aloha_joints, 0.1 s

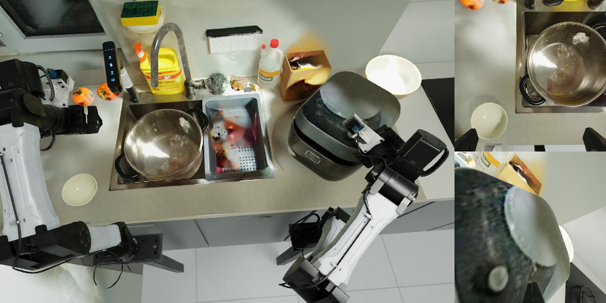R joints -47 35 47 -44 -38 -70, 218 -390 287, 91 -7 -42, 27 -68 69, 1. L joints 13 77 98 -84 6 11, 274 354 325, 48 0 -88, 0 -100 0, 95. Camera -133 -12 893, 46 -1 -89, -7 -100 -2
[0.227, 1.338, 1.717, -1.466, 0.109, 0.197, 1.00, -0.819, 0.611, 0.823, -0.770, -0.655, -1.227, 0.01]

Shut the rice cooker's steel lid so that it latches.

[0.227, 1.338, 1.717, -1.466, 0.109, 0.197, 1.00, -0.613, 0.625, 0.730, -0.718, -0.411, -0.990, 0.00]
